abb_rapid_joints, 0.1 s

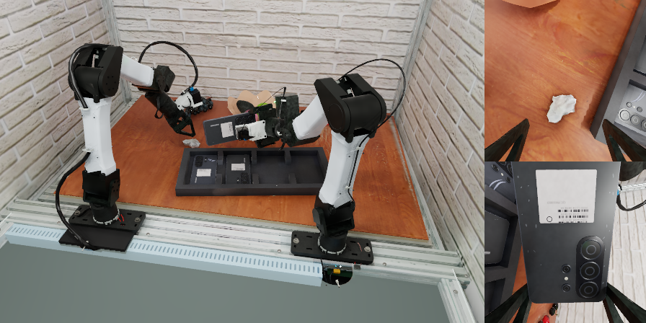R joints 29 88 35 34 -15 -91, 355 -52 146, 66 67 -33, 29 18 94, 78. L joints -7 106 71 -32 24 44, 407 187 79, 31 -45 -84, -82 -57 0, 91. Camera -601 -174 701, 80 13 -59, 16 -99 0
T_ROB_R: MoveAbsJ [29.2,88.1,35.4,33.5,-15.5,-90.8], vmax, fine, tool0;
T_ROB_R: g_MoveTo 78.4;
T_ROB_L: MoveAbsJ [-6.7,106.2,71.2,-32.1,24.3,43.8], vmax, fine, tool0;
T_ROB_L: g_MoveTo 91.0;

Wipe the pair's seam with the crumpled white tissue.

T_ROB_R: MoveAbsJ [29.1,88.3,35.5,37.1,-15.2,-90.2], vmax, fine, tool0;
T_ROB_R: g_MoveTo 37.9;
T_ROB_L: MoveAbsJ [-6.7,106.3,71.2,-32.1,25.0,43.7], vmax, fine, tool0;
T_ROB_L: g_MoveTo 91.3;
